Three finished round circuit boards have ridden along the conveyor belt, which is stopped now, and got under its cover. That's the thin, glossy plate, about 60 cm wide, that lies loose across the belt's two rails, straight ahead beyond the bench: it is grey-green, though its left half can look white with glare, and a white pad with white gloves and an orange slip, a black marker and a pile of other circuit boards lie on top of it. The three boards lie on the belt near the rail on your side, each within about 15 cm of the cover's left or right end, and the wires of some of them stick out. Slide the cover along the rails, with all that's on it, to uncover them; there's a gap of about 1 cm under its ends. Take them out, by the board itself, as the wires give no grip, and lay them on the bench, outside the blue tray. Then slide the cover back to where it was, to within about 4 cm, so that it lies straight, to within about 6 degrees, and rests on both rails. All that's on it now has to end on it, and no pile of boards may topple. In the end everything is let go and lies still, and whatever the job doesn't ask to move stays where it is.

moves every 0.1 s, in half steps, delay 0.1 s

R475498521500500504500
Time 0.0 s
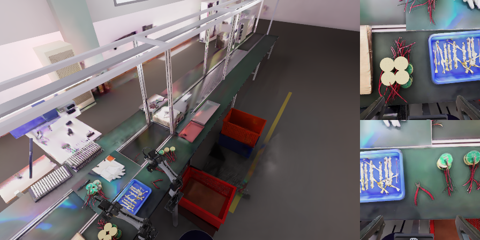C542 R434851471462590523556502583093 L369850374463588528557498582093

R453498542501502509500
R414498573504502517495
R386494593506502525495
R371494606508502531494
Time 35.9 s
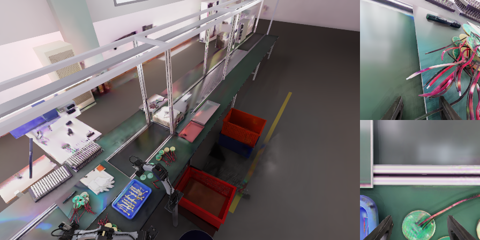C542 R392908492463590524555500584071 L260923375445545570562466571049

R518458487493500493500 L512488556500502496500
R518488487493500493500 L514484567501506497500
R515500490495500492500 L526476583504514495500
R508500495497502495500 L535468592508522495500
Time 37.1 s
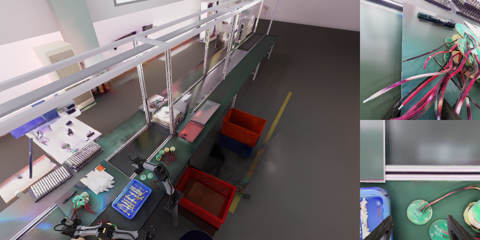C542 R394902491466591522554500584071 L261923383446545571562465570049

L641326771530582514500
L656330780524584508500
L672332786526586507500
L685334792529588508500
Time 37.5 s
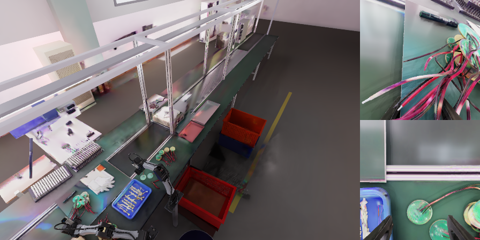C542 R394902491466591522555501584071 L262923385446550568559465573049

L693334792532588513500
L688332786537588517500
L673332769540584522500
L656332749541582524500
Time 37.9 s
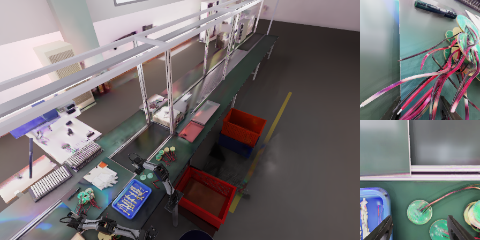C542 R394902491466591522555501584071 L274923396453555569560463570050

L610356693533564522500
L572382644525546520500
L546410599516530514500
L525440562506516510500
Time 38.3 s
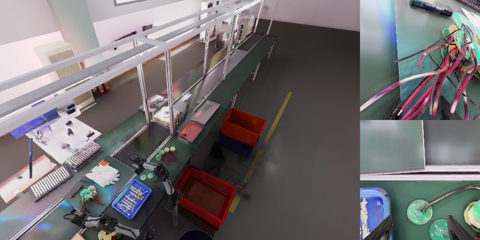C542 R394902491466591522555501584071 L276923400454554571562463569050

L509458530500506507500
L494478494493496504500
L478484502492496503500
L463492509492496498500
L444492524499494506500
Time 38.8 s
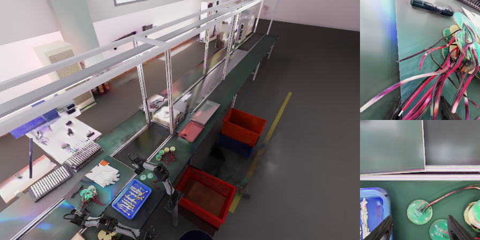C542 R394902491466591522555501584071 L274923400453555569561463570049

L440492536505494511500
L454498536507494512500
L466502536510494512500
L486510526506494506500
